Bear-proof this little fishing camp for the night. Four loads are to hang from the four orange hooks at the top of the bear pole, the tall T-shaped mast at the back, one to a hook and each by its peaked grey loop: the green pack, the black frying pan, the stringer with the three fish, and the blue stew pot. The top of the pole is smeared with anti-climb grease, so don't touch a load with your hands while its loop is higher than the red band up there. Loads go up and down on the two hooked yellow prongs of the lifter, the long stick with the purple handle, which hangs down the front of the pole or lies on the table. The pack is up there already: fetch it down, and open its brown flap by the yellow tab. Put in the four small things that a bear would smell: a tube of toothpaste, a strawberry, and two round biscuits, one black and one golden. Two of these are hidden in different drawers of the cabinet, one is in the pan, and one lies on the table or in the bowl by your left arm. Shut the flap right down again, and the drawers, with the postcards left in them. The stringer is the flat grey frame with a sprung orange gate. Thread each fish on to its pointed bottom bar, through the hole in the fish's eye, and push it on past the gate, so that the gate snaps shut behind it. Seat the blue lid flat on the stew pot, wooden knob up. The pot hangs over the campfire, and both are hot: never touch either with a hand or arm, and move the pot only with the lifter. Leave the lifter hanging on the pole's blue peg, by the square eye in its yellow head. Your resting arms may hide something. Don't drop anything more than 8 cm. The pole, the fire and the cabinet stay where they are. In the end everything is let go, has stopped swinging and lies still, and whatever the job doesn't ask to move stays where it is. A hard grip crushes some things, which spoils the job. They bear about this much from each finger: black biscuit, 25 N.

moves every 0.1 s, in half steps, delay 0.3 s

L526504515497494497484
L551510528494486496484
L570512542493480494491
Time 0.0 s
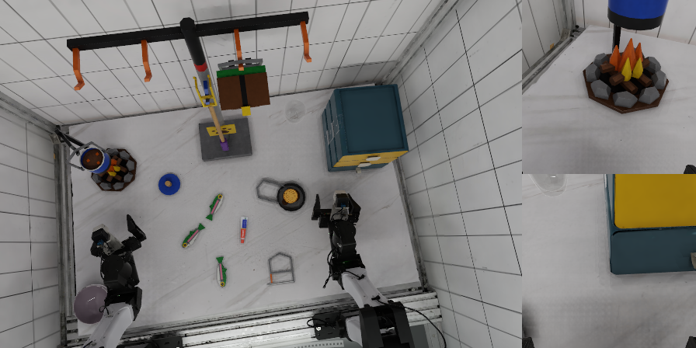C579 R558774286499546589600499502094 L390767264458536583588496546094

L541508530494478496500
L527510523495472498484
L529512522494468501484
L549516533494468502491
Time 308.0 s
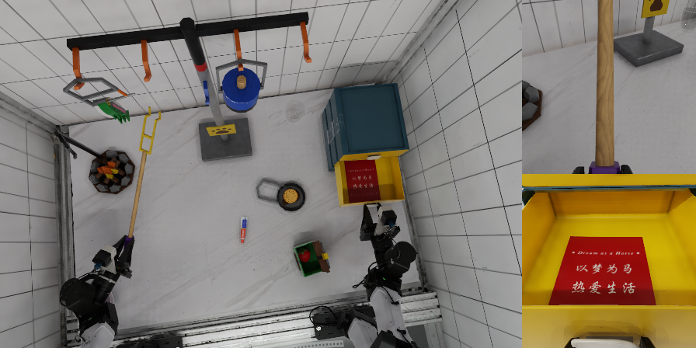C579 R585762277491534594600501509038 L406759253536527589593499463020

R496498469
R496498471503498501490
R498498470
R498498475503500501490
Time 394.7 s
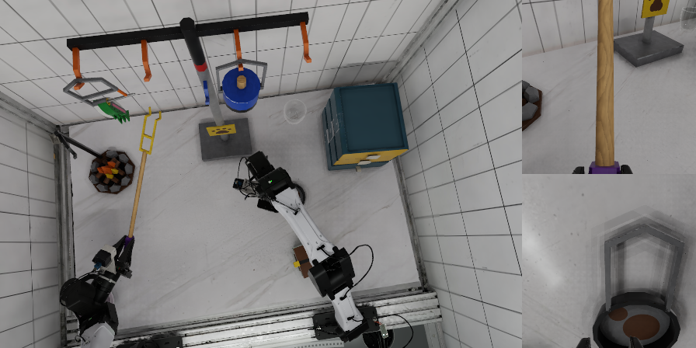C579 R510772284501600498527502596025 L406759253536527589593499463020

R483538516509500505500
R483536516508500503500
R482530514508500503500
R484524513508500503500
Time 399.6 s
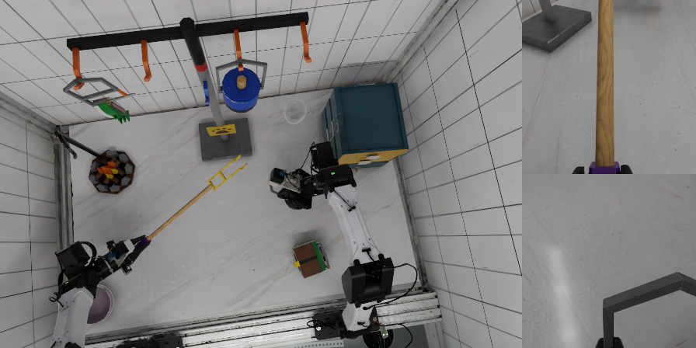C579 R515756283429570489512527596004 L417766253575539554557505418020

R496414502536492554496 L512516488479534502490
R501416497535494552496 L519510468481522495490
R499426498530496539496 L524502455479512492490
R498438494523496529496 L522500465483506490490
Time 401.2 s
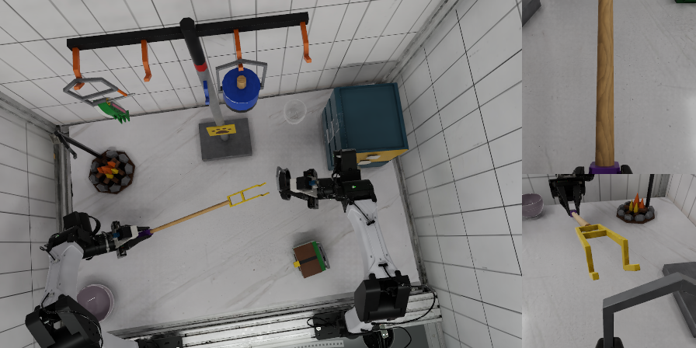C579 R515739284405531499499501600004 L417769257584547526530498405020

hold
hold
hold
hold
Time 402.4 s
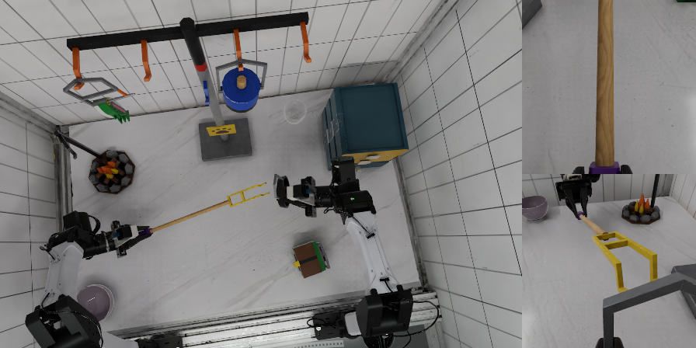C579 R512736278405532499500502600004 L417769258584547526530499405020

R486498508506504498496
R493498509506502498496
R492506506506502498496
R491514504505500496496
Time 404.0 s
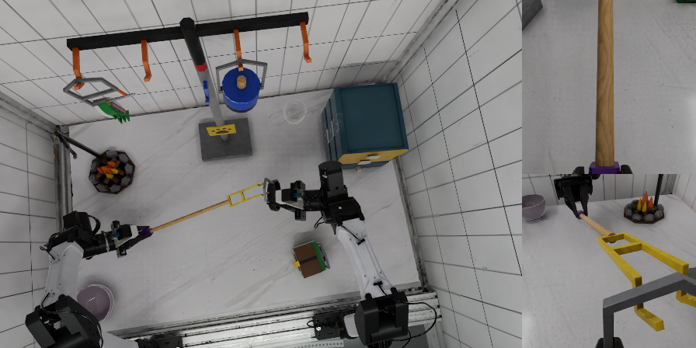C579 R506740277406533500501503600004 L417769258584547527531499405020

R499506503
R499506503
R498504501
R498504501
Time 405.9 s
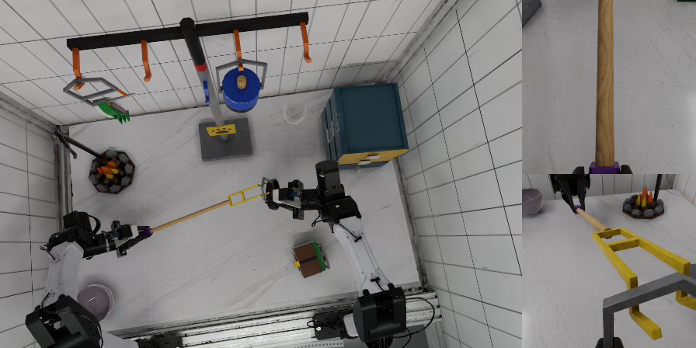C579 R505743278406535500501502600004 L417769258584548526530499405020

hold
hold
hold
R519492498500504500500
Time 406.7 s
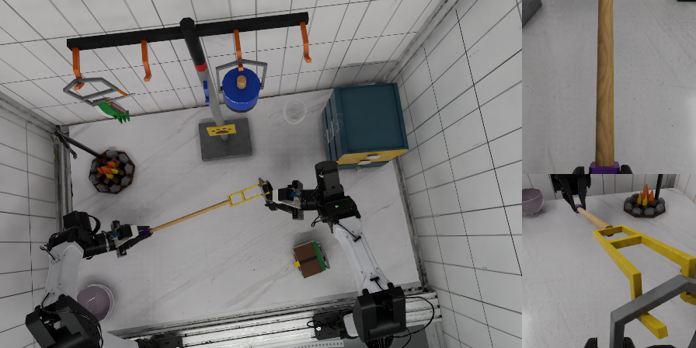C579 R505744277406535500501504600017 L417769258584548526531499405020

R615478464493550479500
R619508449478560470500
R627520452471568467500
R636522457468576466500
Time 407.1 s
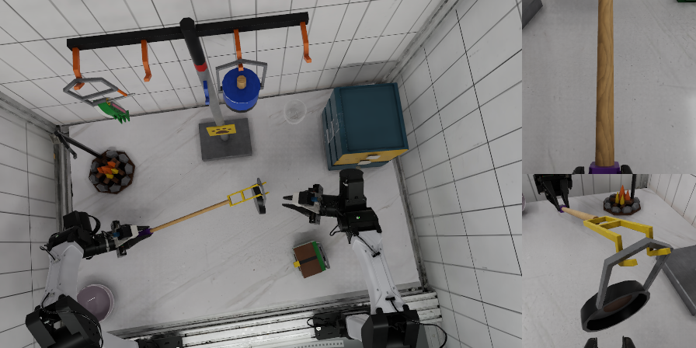C579 R519738276408536515516500599017 L417769258584547526531499405020

R640526455466582467500
R637534454462584468500
R637538454461586469500
R629540462463582470500
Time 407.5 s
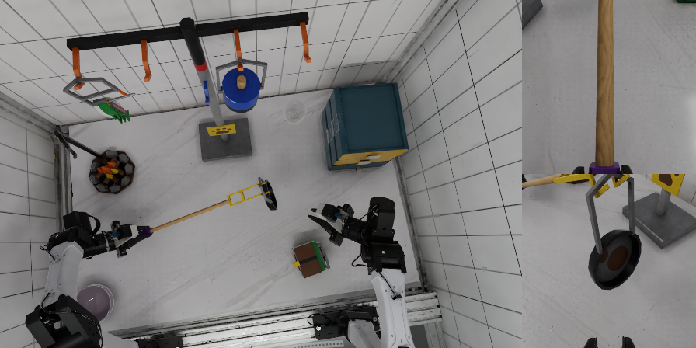C579 R538738268423550539548505588017 L417769258584547527531499405020

R624540464466578471500
R613534469472570475500
R608524473478566475500
R577516482485546480500
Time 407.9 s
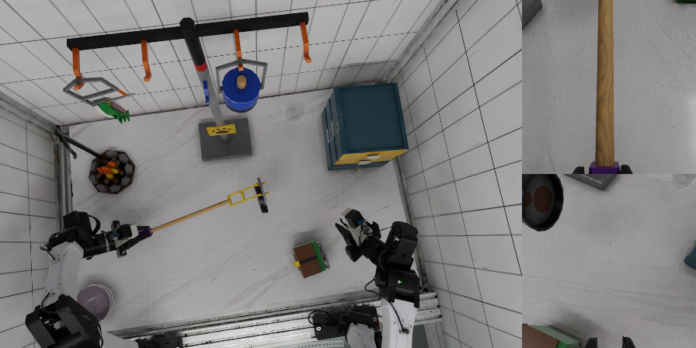C579 R557742262451566556579507561017 L418769258584547526531499405020

R549508488492530486500
R529504492494516492500
R521500493498510494500
R517498493499508494500
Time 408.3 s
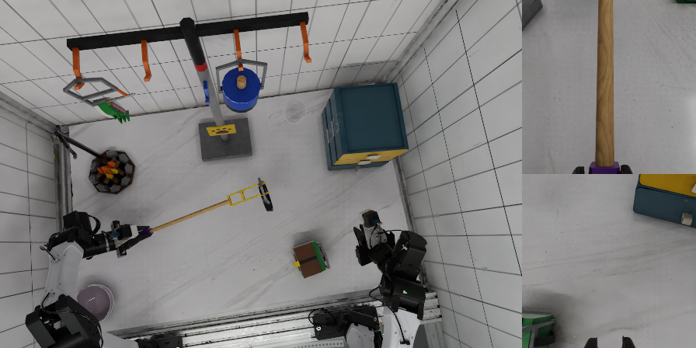C579 R569745259474576559593504537017 L418769258584547526531499405020

R515496496500506496500
R511496495500506496500
R507498497
R504498498
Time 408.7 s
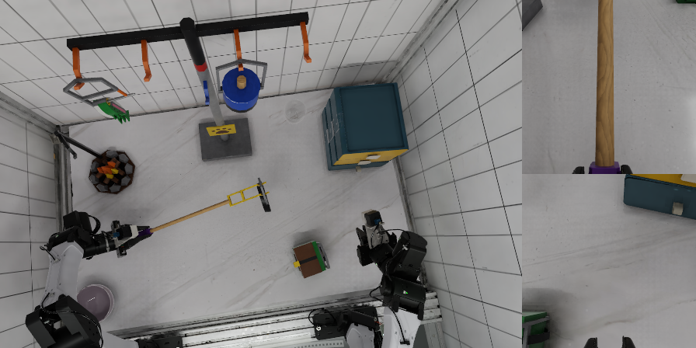C579 R571746259477577559594503533017 L418769258584547526531499405020

hold
hold
hold
hold
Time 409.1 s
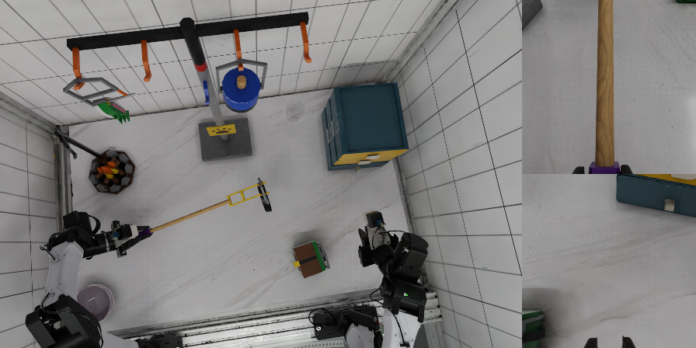C579 R572746258480578559595501531017 L418769258584547527531499405020

L506498493500498500490
L510496489501494502490
L523492477499490503490
L531482471502486504490
L539472470504482505490
L546470469507478506490
L546470471506476504490
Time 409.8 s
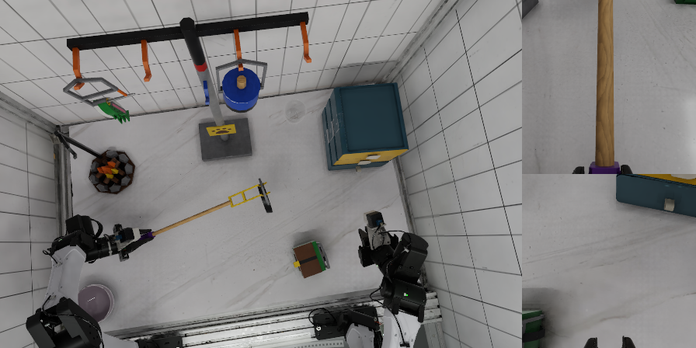C579 R572746258480578559595501531017 L420770254584547527533496406020

L546470476506474504490
L543468484507474501490
L542470486508474499490
L539470490510474498490
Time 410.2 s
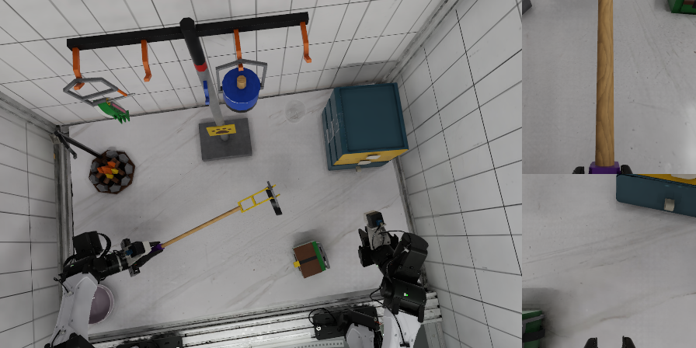C579 R572746258480578559595501531017 L428766245580549534541496409020

L538468492510472498490
L535464496513472499490
L535458500514470498490
L535454505517470495490
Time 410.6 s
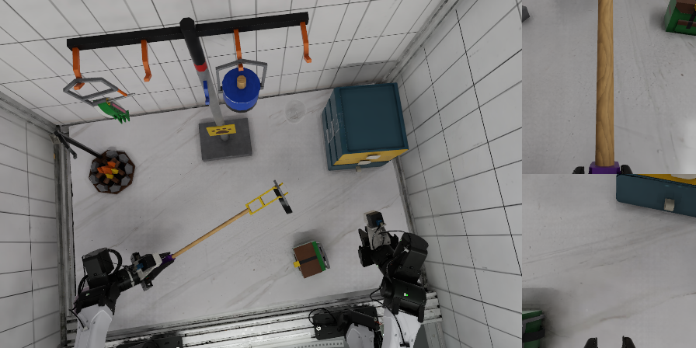C579 R572746258480578559595501531017 L438762238579547541549494413020

L534450507520468491490
L533442512524466490490
L533434516527464486490
L531424522530462485490
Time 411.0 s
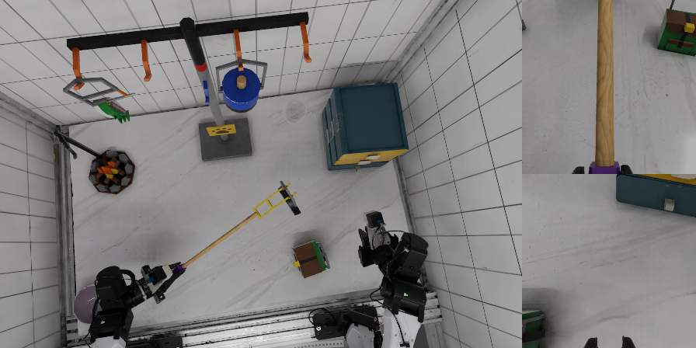C579 R572746258480578559595501531017 L447757231577543547554494416020

L526418526533458481490
L522412530535454481490
L516406532538452477490
L509398537539450474490
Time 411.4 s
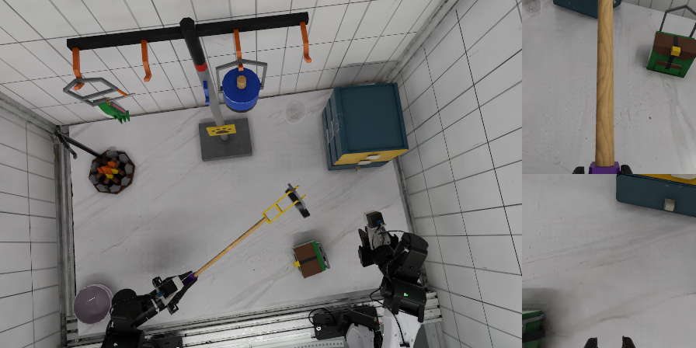C579 R572746258480578559595501531017 L456753226576537553559494419020

L502392540542448471490
L494384542544446470490
L489378540545444468490
L480370539547442467490
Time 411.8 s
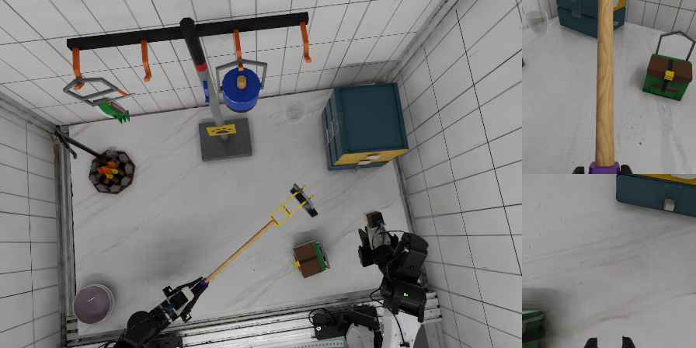C579 R572746258480578559595501531017 L465747223574530561564497424020

L475362539548440464490
L463356540548436464490
L456346539547434462490
L450360537539442464490
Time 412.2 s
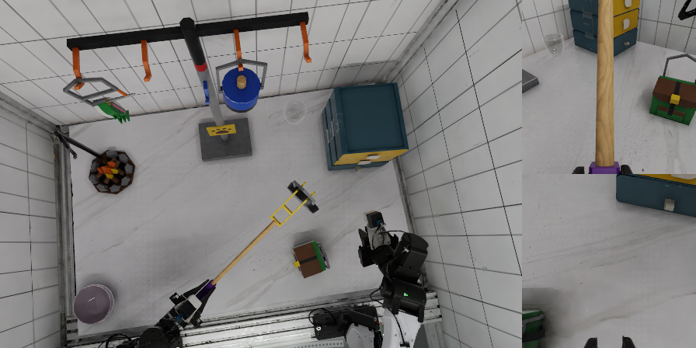C579 R572746258480578559595501531017 L470741223568522571572503430020

L440356532536440463490
L433358527533438464490
L427360523530432468490
L419360520526430469490
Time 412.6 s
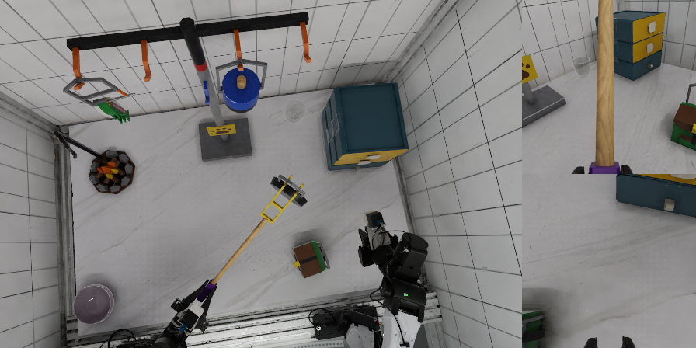C579 R572746258480578559595501531017 L470733225556512582582509443020

L410370523520426470490
L406384525514428472490
L417404529509434475490
L431422532504440479490
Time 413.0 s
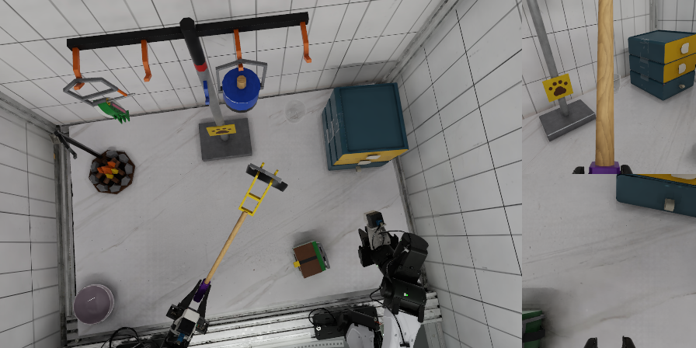C579 R572746258480578559595501531017 L467722226540503592591512460020

L450434537503450477490
L465438541502458475490
L472442542504464470490
L475444539506468469490
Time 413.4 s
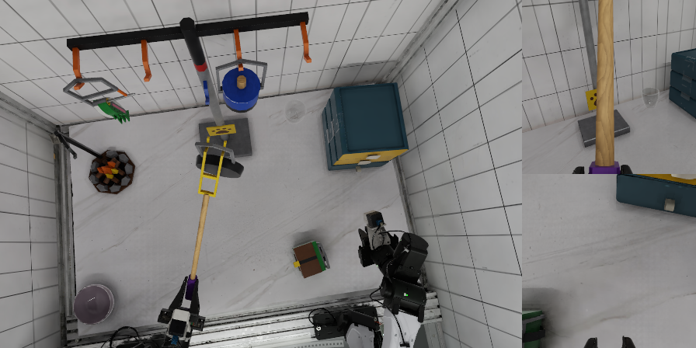C579 R572746258480578559595501531017 L462711230519501598598511481020

L474440531509470466490
L469442520513474468490
L469444518513476468490
L466446517513476470490
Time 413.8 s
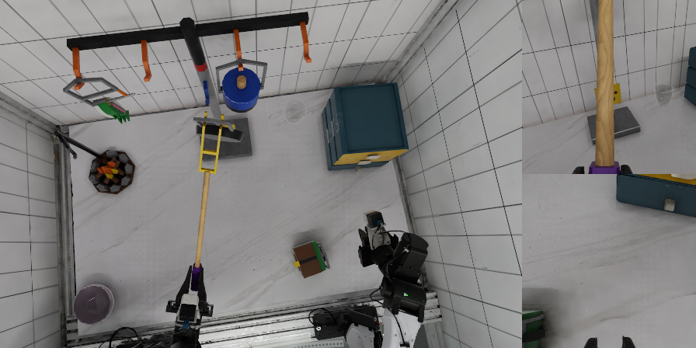C579 R572746258480578559595501531017 L464710237511505599599512489020

L471442519513476468490
L475442517513476470490
L471444513513478470490
L468448512514478472490
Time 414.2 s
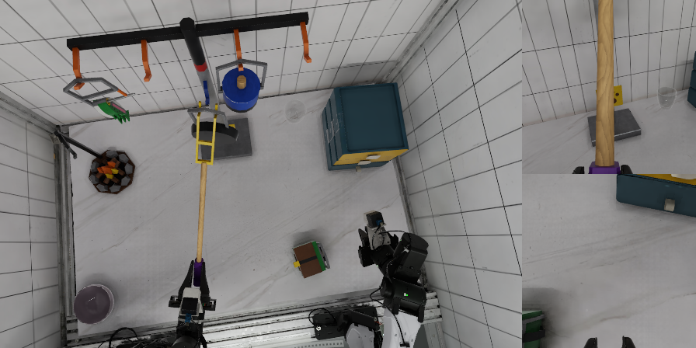C579 R572746258480578559595501531017 L465710240508506599599510491020

L467446514514478472490
L471446513514478472490
L469446509514478472490
L467448503514480472490
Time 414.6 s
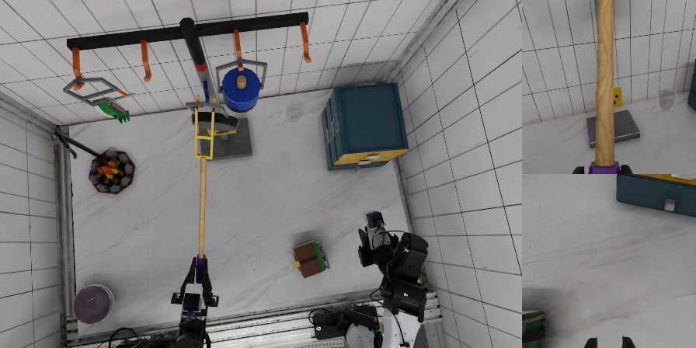C579 R572746258480578559595501531017 L467709241507507600599509493020

L466448502515480474490
L464450502515480474490
L464448502515480474490
L466450502514480477490
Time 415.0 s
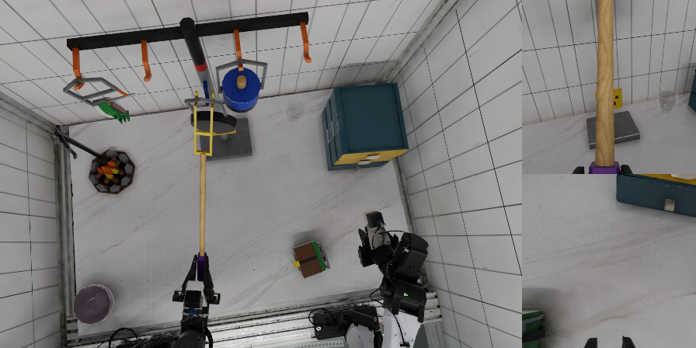C579 R572746258480578559595501531017 L467708242506507600599508493020

L470456500512484477490
L478466499510488483490
L484480498508492488490
L493488499506496493490
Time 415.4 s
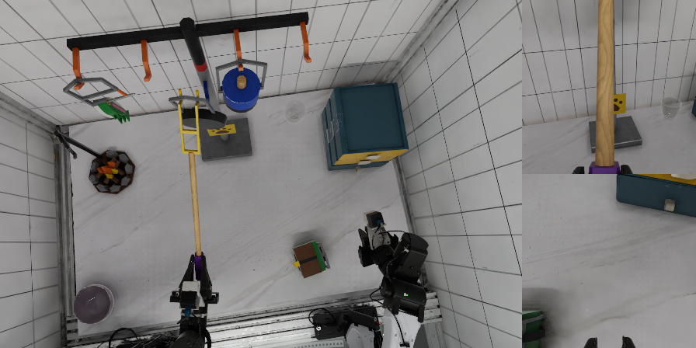C579 R572746258480578559595501531017 L465706243502504600600503498020

L497496499
hold
L504508498
L504510500498502505490
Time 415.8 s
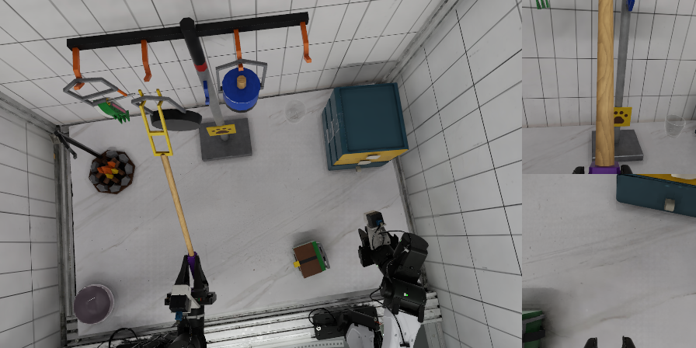C579 R572746258480578559595501531017 L463701243497500600600495503020

L504512500498502505490
L504512500498502505490
L504512500498502505490
L503510501
L503506501
L503504501
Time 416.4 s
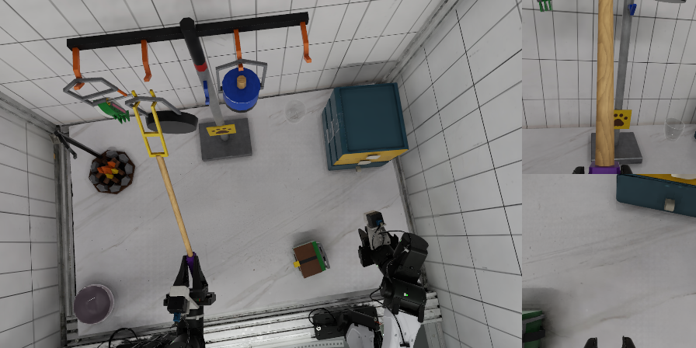C579 R572746258480578559595501531017 L462701243497499600600495503020

hold
hold
L502502506
L502500510498498501490
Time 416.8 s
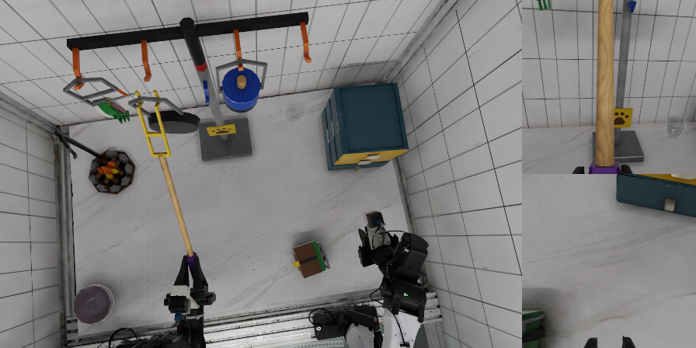C579 R572746258480578559595501531017 L462702243497499600600496503020

L502498519499496503490
L505494526499494503490
L504486535498490501490
L506474539499490498490
L504472531501492497490
L503480527501494497490
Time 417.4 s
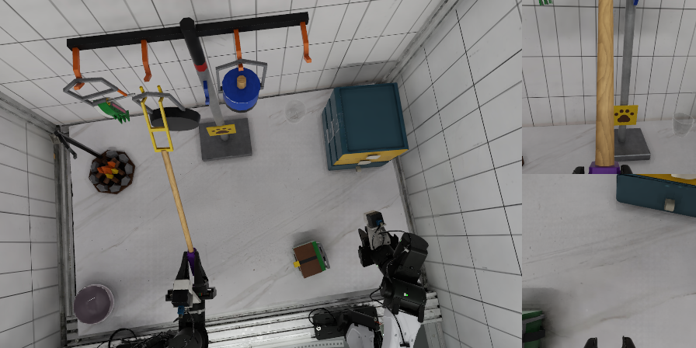C579 R572746258480578559595501531017 L462704246494501600600499506020

L504488524499494498490
L504488524
L504486520
L503486516501496497490
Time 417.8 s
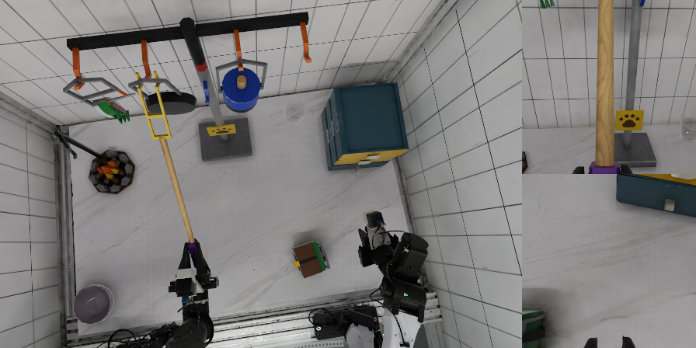C579 R572746258480578559595501531017 L462702251490502599599500510020

L503486518
L506486519501496497490
L503488518
L502486514501496497490
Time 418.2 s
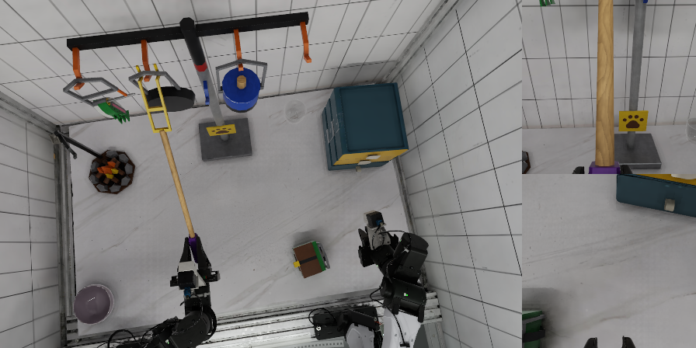C579 R572746258480578559595501531017 L463703253487502599599501512020

L502484510
L501484508
L501486506
L500486504
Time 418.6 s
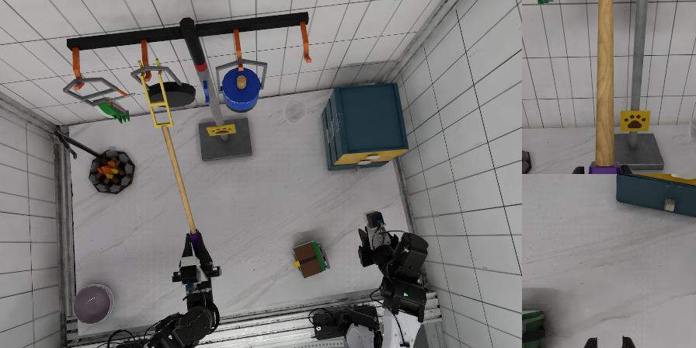C579 R572746258480578559595501531017 L463703255486503599599502514020

L502486504
L502486504
L502488504
L501494502
hold
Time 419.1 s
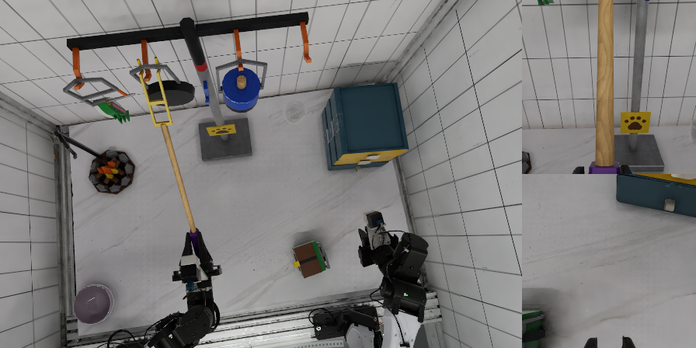C579 R572746258480578559595501531017 L463703256486503599599502514020

hold
hold
hold
hold
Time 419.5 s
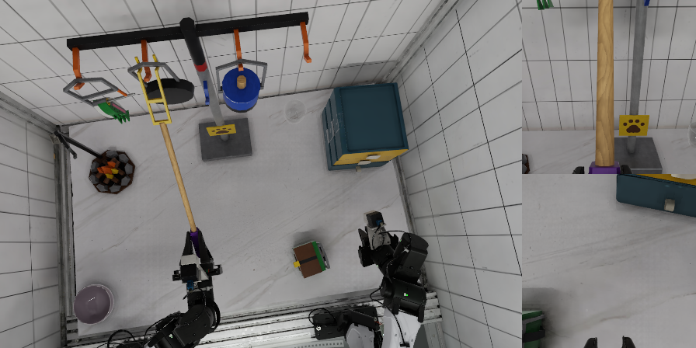C579 R572746258480578559595501531017 L463702256486503599599501514020

hold
L498498501
L497500499
hold
L497500497
L494500496
L494500496
L494500496
L493502494
L493500494
L493500494
L494502496
L497506497
L498508501
L500506500
hold
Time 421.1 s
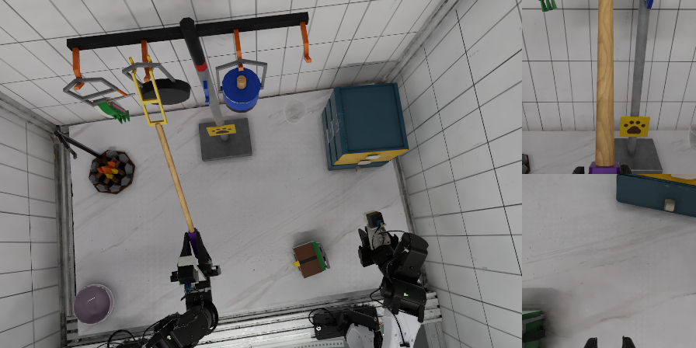C579 R572746258480578559595501531017 L462701256485502599599500515020

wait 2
L500502500
L500504500
L499508498
L498508496
L496508495500500500490
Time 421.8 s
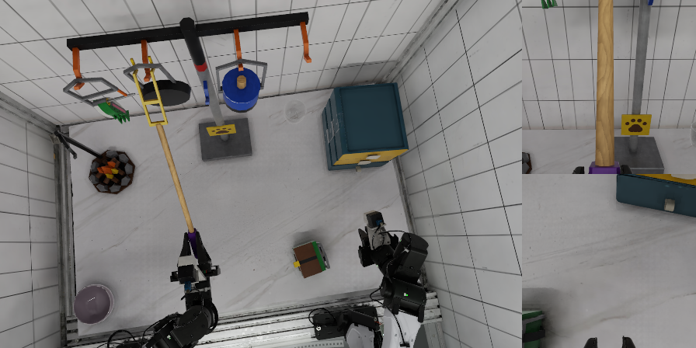C579 R572746258480578559595501531017 L462702256485503599599501515020

L495506493500500500490
L494506492
L494508492500500500490
L494514492498500501490
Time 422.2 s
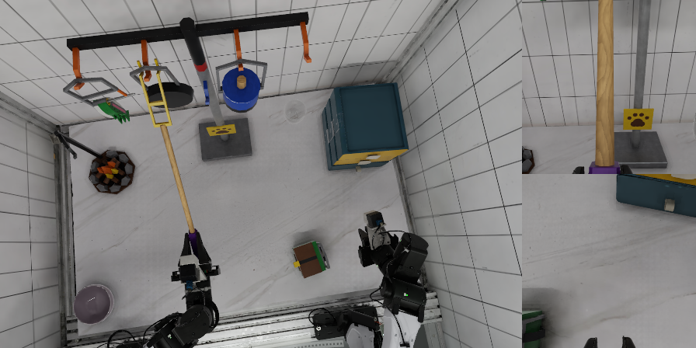C579 R572746258480578559595501531017 L462705255485504599599503515020

L493514490498500501490
L492518491499500503490
L492520491
L494520492497500503490
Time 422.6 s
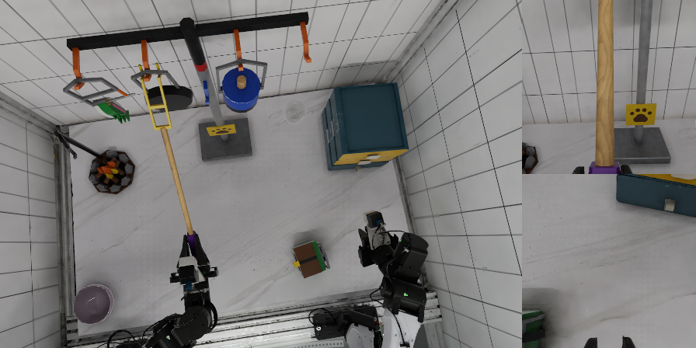C579 R572746258480578559595501531017 L461707254485505599599505515020

L497516493
L497512493499500503490
L498514494
L498512496497500503490
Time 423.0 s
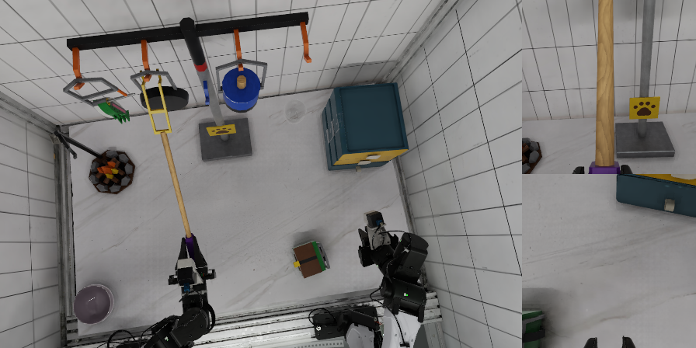C579 R572746258480578559595501531017 L459710253485506599599506515020

L498510496
L498506496
L501506497
L502504499
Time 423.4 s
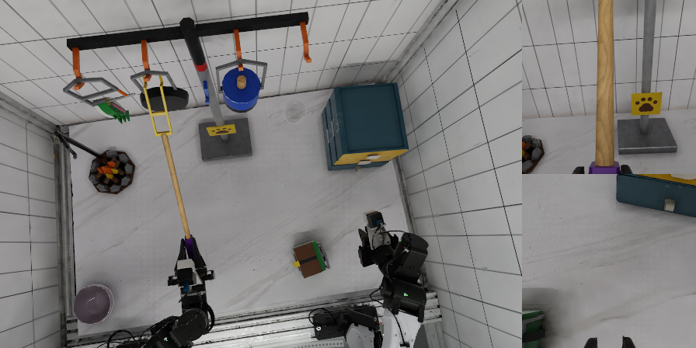C579 R572746258480578559595501531017 L458712252485507599599507514020

L502504499
L502504499
L502504499
L502504499
L502504499
L502504499
L502504499
L500504500
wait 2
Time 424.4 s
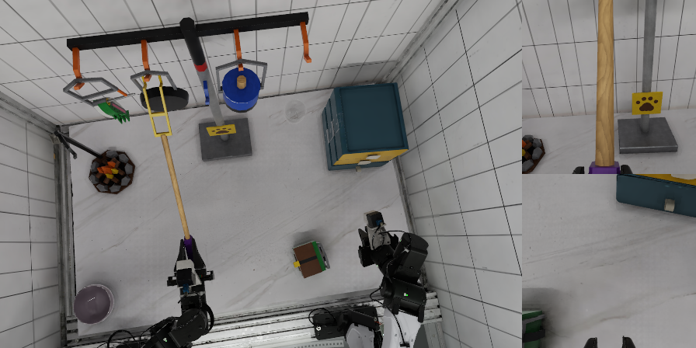C579 R572746258480578559595501531017 L458712252485507599599507514020

L499504487500504500490
L497504473501506497490
L495504463503508497490
L494496461504510494490
L495496467504508494490
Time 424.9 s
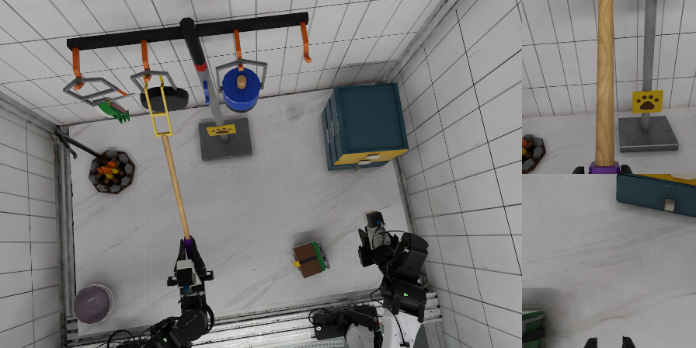C579 R572746258480578559595501531017 L458713251485507599599508514020

L495496478503506497490
L499500483503506497490
L500502485
L501502482501506497490
